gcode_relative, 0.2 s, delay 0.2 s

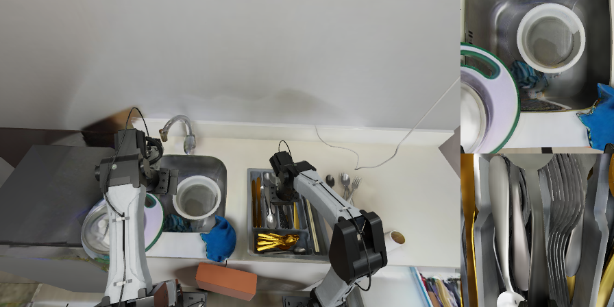R 333 -124 98, 13 -2 -99, 5 -100 3, 14. L 274 277 293, 43 -1 -90, 0 -100 1, 92. Camera -69 72 877, 63 0 -78, 3 -100 3

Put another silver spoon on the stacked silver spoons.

T1 G91 G1 X1.9 Y0.2 Z-8.1 A-0.4 B-0.1 C-0.1 S0.0
